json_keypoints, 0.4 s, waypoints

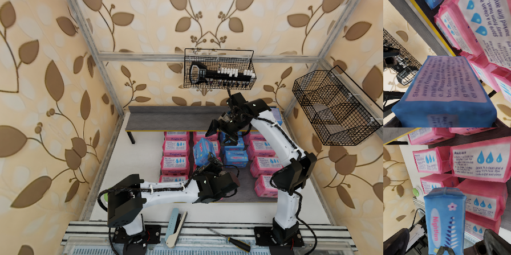R 336 -32 253, -4 60 -80, -10 -79 -60, 92. L 262 12 208, 96 10 -27, -28 60 -75, 71. Camera -123 69 882, 64 1 -77, 1 -100 0
{"right": {"points": [340.7, -104.7, 348.5, 342.1, 12.4, 286.5, 330.9, -76.7, 219.4]}, "left": {"points": [146.9, -0.1, 240.4, 249.2, 39.2, 173.6, 274.3, -15.1, 242.4]}}

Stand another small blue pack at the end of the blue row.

{"right": {"points": [337.5, -106.2, 353.4, 340.4, 11.5, 292.5, 330.5, -77.4, 224.2]}, "left": {"points": [146.0, 1.1, 239.8, 253.9, 30.9, 189.6, 268.0, -0.1, 226.8]}}
